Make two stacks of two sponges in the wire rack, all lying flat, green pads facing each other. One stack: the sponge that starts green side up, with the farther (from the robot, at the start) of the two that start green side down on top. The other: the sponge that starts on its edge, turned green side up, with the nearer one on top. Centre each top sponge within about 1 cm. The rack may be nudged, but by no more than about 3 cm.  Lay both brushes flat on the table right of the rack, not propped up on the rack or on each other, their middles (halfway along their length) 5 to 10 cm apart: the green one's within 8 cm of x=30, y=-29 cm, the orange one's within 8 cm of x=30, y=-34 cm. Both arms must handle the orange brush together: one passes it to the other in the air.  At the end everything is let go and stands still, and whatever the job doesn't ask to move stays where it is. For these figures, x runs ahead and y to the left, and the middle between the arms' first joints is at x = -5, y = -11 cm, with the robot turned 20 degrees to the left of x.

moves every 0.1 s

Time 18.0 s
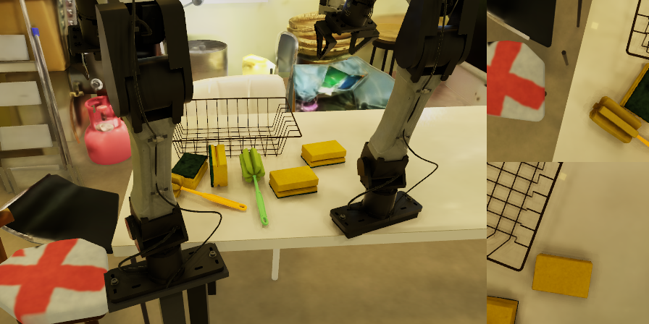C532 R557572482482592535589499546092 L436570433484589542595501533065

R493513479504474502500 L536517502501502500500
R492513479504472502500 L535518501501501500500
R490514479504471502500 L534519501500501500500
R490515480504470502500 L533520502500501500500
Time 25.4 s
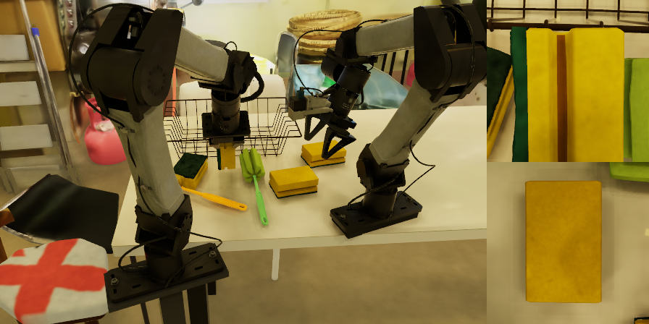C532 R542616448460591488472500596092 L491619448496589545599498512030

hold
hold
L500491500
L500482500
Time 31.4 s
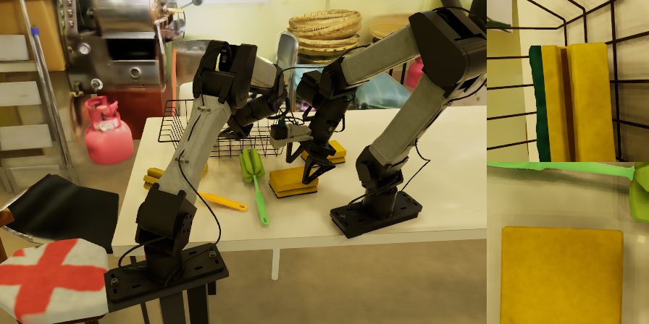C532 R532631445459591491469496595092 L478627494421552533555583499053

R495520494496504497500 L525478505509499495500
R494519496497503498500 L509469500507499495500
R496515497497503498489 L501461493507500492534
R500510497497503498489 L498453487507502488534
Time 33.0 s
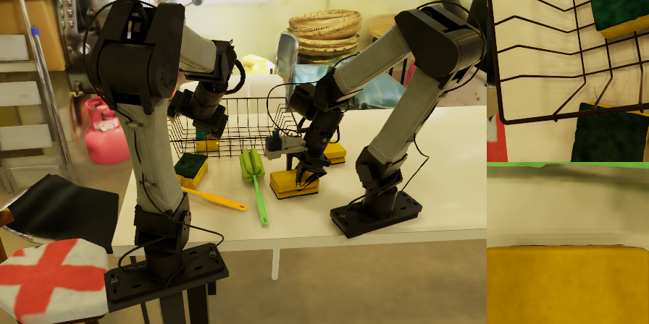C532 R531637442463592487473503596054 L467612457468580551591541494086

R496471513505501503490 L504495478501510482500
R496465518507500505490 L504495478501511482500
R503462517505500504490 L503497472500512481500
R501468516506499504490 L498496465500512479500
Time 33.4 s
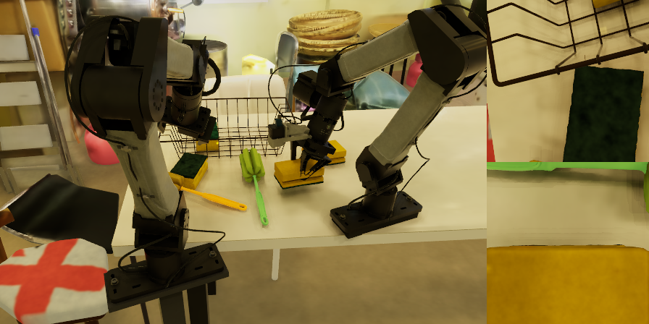C532 R533629443463592487475503597054 L463612448483584551596526490086

R496477516507498506490 L501495466501513478500
R495486511505498505490 L507496477502513482500
R496488509504499504490 L511503484502513483500
R496488508504499504490 L511507487501512484500
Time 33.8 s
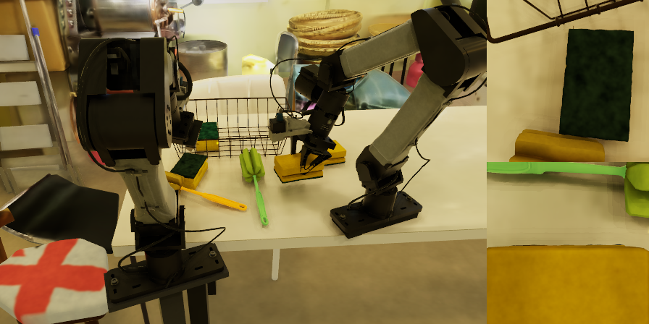C532 R533627445462592489474501597054 L460613440499586551598510485086

R495488508504499504490 L509509487501511485500
R496490506504499504490 L511502492503510488500
R497493503502499503490 L514500499504509492500
R498497501 L514499505504507494500
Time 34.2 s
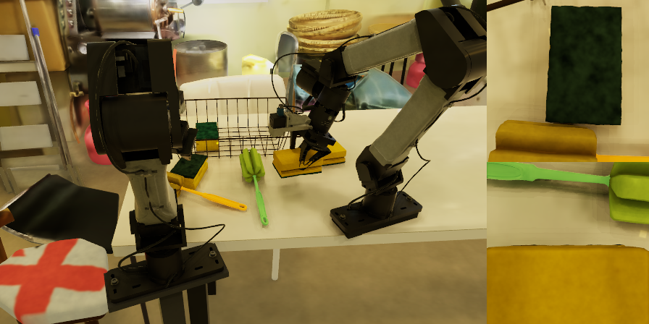C532 R532625447460591492473497596054 L460617438508586550598502480086

R499498501 L512500506504505495500
L512503505502504495500
L511504504502504495500
L511504505502504496500
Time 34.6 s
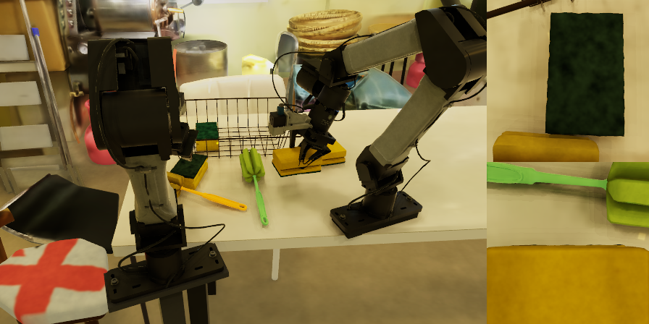C532 R532625447459591492473497596054 L460619439509586551598502480086

L512503505502504496500
L512501503501503496500
L511499502501503496500
L510497501501503496500
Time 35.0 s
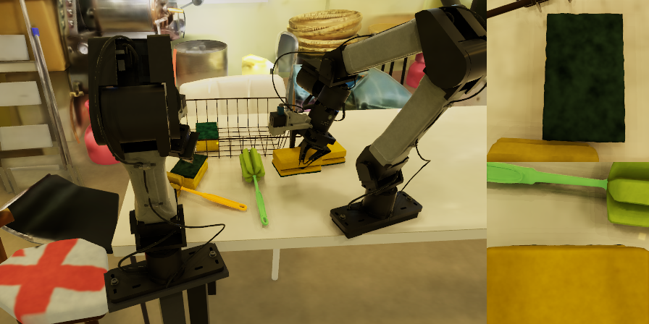C532 R532625447459591492473497596054 L461620440509586551598502479086

L510497501502503496500
L510496501502503496500
L510496501502502496500
L509496501502502496500
L507496501502502497500
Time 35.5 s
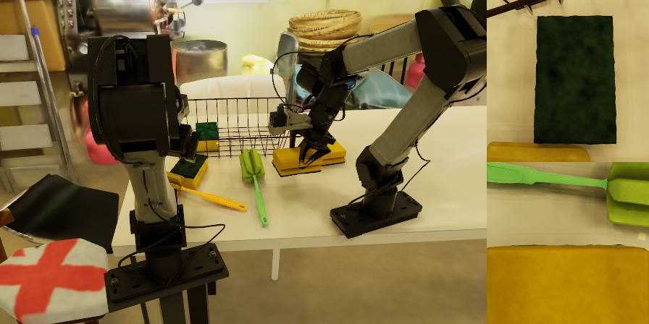C532 R532624447459591492473497596054 L463620440512585551597500477086

L504497501
L502497501
hold
hold
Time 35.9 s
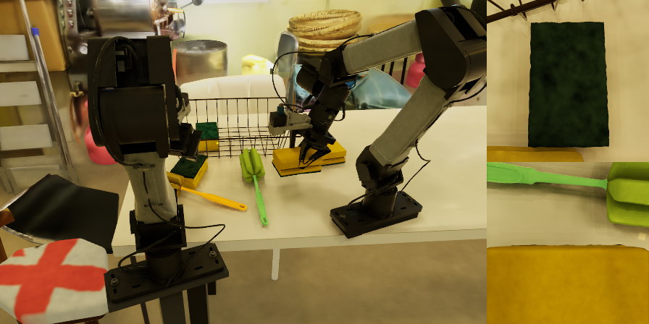C532 R532624447459591492473497596054 L463620440514585552597499476086

hold
hold
R499492500500505500490
R499483501500510499490
R496472504500517500490
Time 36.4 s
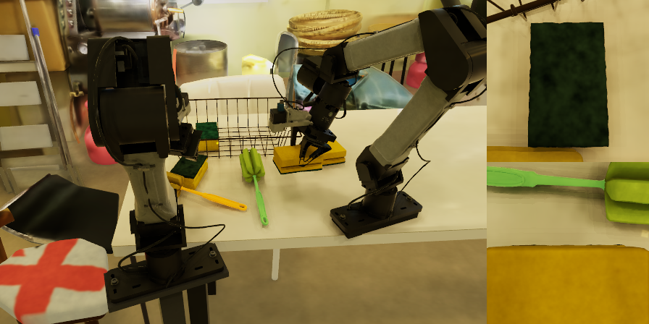C532 R532621447459591492478498598054 L463620440514584552597499476086

R493464508501523500490
R488466511501526499490
R485470514500529499490
R482478518498531498490
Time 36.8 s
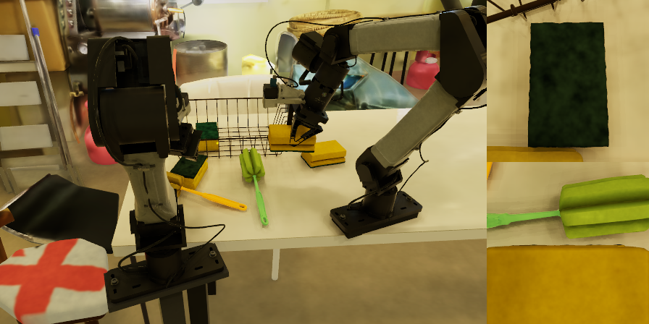C532 R527610450457590503500496600054 L463620440514584552597499476086

R479484522498532498490
R474491527498532497490
R472495529498532497490
R472497530499533498490
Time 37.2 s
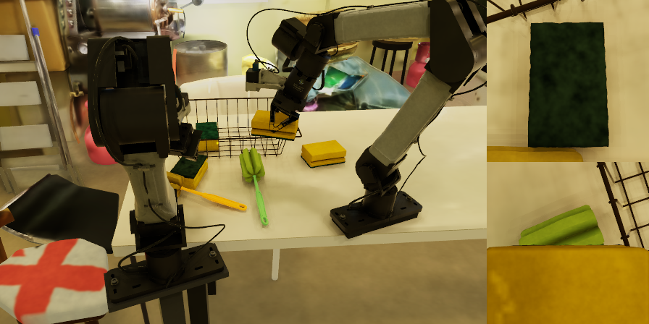C532 R518606458461591513527498596054 L463620440514584552597499476086

R472498531499533498490
R472499531500533498490
R470501531500533499490
R470502531501533499490
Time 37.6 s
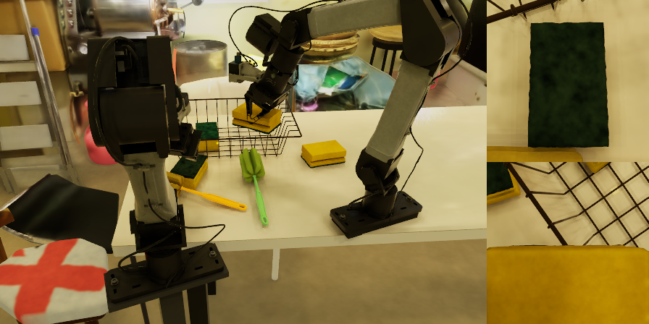C532 R508606467467592521553500585054 L463620440514584552597499476086

R471502531501533499490
R470503531502532499490
R470504531503532500490
R470506531503532500490
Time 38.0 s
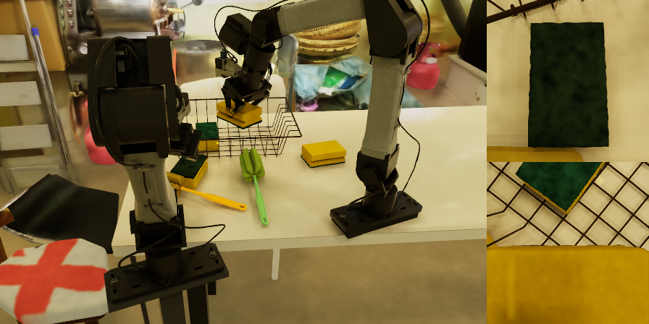C532 R497607476475592529575500566054 L463620440514584552597499476086

R471507531503532499490
R471509530503532499490
R472510528503531499490
R481507519503523499490
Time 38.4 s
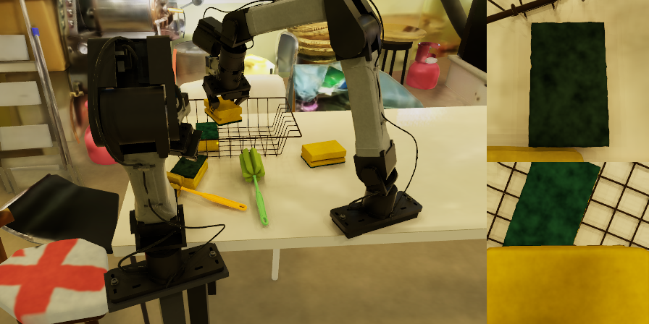C532 R488610485485593534590499543054 L463620440513585552597499476086

R484507517504521500490
R485506516504519500490
R483507516504518499490
R487509511504514498490
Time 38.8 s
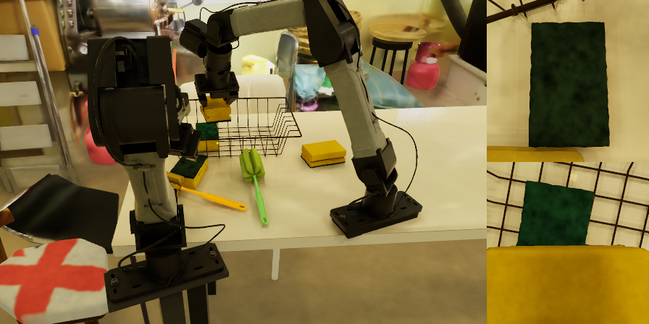C532 R483611490491593536596499527054 L463620440513585552597499476086

R488508509504512498490
R490506507504511498490
R490506507504510498490
R492507506504508498490
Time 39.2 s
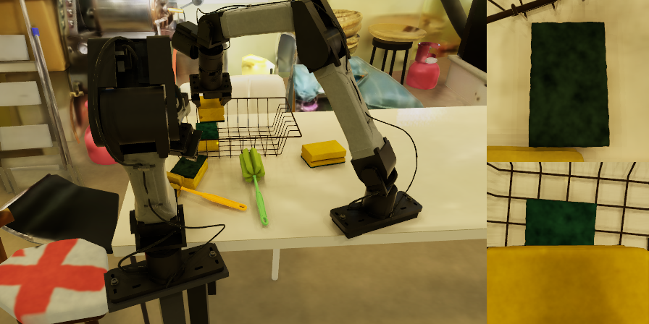C532 R480612493494593537598499518054 L463620440513585552597499476086

R492508506504508498490
R493507505504507498490
R493507505504507497490
R495506503503505497490
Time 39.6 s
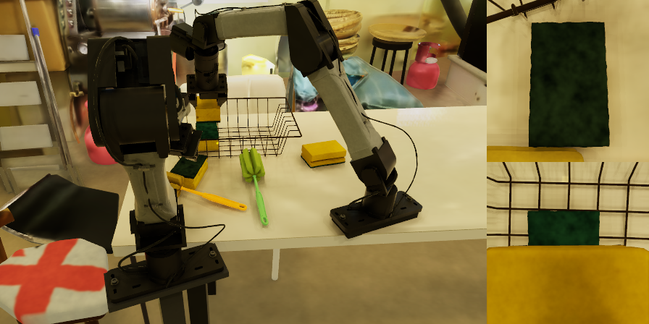C532 R478613495496593537599500512054 L463620440513585552597499476086

R496506501504504497490
R497505500504503497490
R498505500504502497490
R498505500503501497490
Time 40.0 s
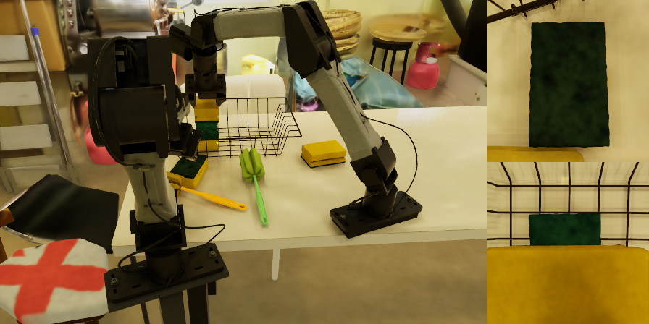C532 R478613495497593538599499510054 L463620440513585552597499476086

R499505499503501497490
R499505499503501498490
R499503500
R501502501
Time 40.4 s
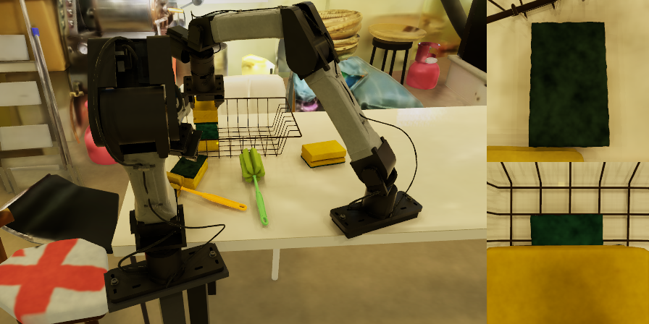C532 R477614495498592540600498509054 L463620440513585552597499476086

R502503500
R501503500
R501504499
R502504499
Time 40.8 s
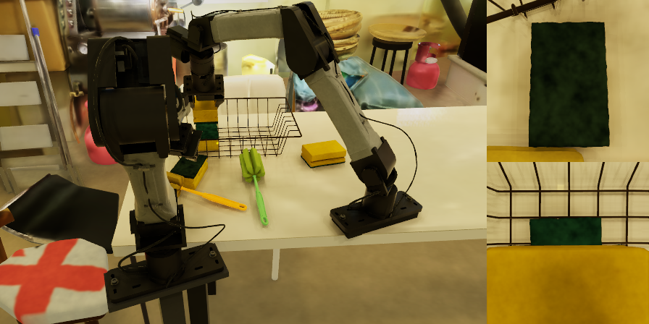C532 R477613495498591541600498509054 L463620440513585552597499476086

R502504499
R502503499
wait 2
R500505505
R499510511
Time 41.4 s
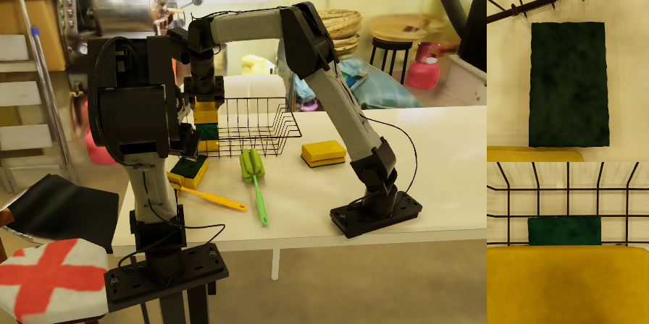C532 R477615495499591541600497509054 L463620440513585552597499476086

R498516515
R499517516
R500513517500498500490
R501507514
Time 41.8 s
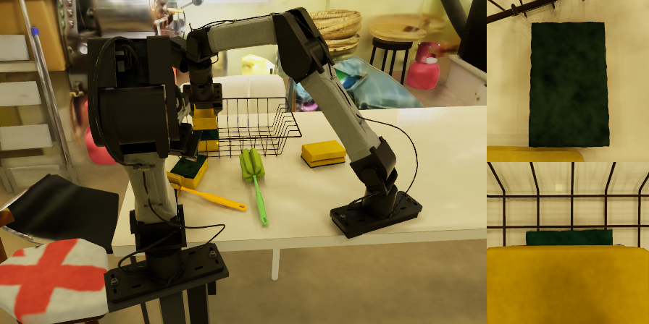C532 R476621498499591541600497509054 L463620440513585552597499476086

R501506510
R502508506
R503511505
R504512504
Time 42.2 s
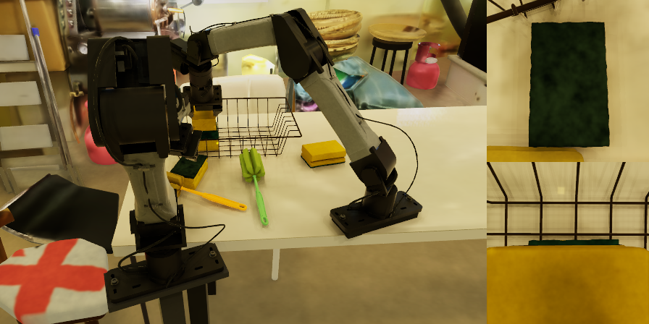C532 R475623500498591542599497510054 L463620440513585552597499476086

R504511504
R504511504
R504508504
R504505504
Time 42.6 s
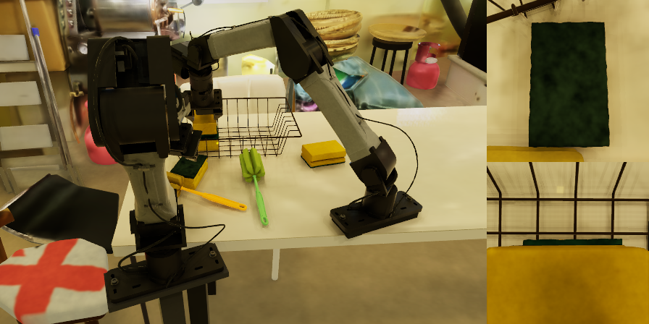C532 R476625499499591542599497510054 L463620440513585552597499476086

R503503504
R503503504
R502502504
R501502502
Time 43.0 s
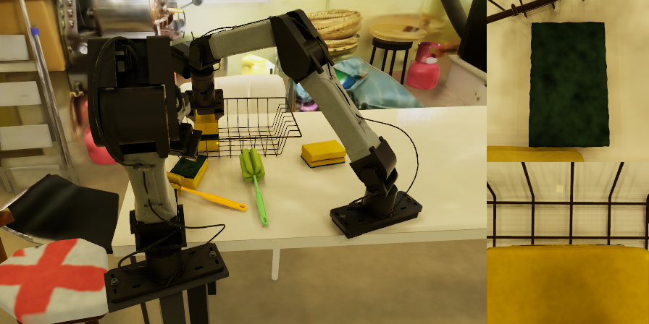C532 R476626501499591541599497510054 L463620440513585552597499476086

hold
hold
R499498500
R499498500
R499498500
R499498500
R499498500
R499498500
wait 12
